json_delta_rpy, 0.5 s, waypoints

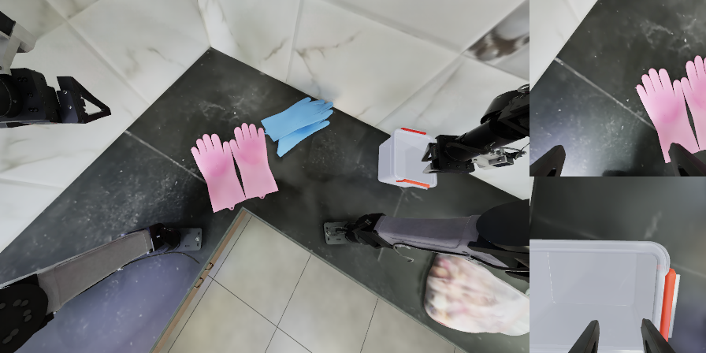R 199 -525 136, -5 -22 -97, -97 26 0, 39. L 272 357 318, 47 0 -88, 3 -100 2, 92. Camera 55 5 566, 28 -3 -96, -4 -100 2

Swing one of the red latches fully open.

{"right": {"position": {"x": -8.5, "y": 0.2, "z": -4.3}, "rotation": {"roll": 0.3, "pitch": 2.0, "yaw": -1.1}}}
